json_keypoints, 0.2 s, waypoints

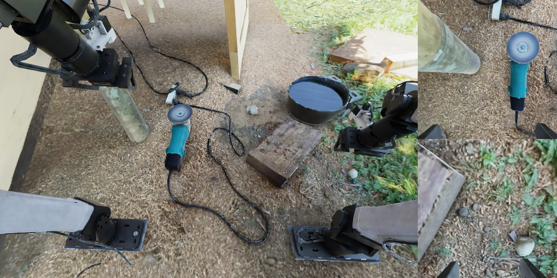R 259 -417 103, 27 -4 -96, -18 -98 -1, 59. L 274 255 334, 47 0 -88, -2 -100 -1, 92. Camera -78 4 586, 61 4 -79, 4 -100 -2
{"right": {"points": [226.1, -412.1, 218.3, 266.1, -378.4, 103.3, 252.0, -456.3, 102.8]}, "left": {"points": [218.2, 255.1, 439.5, 273.5, 199.0, 333.1, 275.4, 311.0, 334.0]}}

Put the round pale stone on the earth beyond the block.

{"right": {"points": [194.5, -432.8, 215.9, 237.0, -399.9, 101.6, 222.6, -477.4, 101.1]}, "left": {"points": [218.0, 255.2, 439.6, 273.4, 199.2, 333.1, 275.3, 311.1, 334.1]}}
